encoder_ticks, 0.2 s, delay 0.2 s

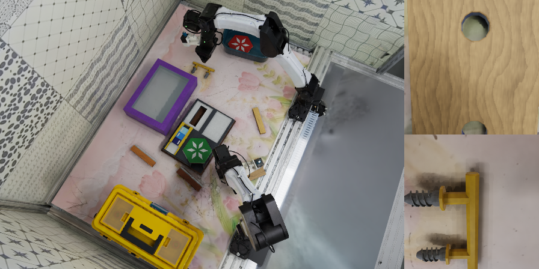R joints 1 136 125 -77 -8 -3, 467 -272 70, -1 15 -99, 5 -99 -15, 24. L joints -43 84 37 -41 17 89, 119 124 17, -22 -26 -94, -76 65 0, 86. Camera 158 376 1189, 14 -28 -95, -89 -45 0
2054,3601,3465,1167,1953,2018,24,1562,3008,2467,1578,2243,3059,86

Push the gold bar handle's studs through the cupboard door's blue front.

2053,3609,3465,1179,1946,2018,25,1562,3008,2467,1578,2243,3059,87
